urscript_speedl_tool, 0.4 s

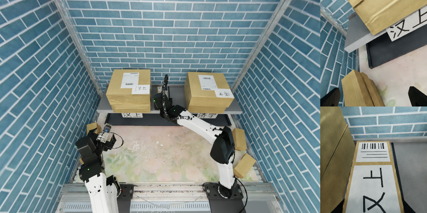R 24 615 571, -6 43 90, 100 5 4, 60. L -298 658 351, -7 39 92, 86 49 -14, 91. Camera 881, 1 77 64, 100 -2 0

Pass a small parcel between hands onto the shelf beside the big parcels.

speedl(in_tool([0.004, -0.001, -0.002, 0.01, 0.00, 0.00]), a=5) # right
rq_move(203) # right
speedl(in_tool([-0.085, -0.121, -0.004, 0.09, -0.89, -0.83]), a=5) # left
rq_move(5) # left
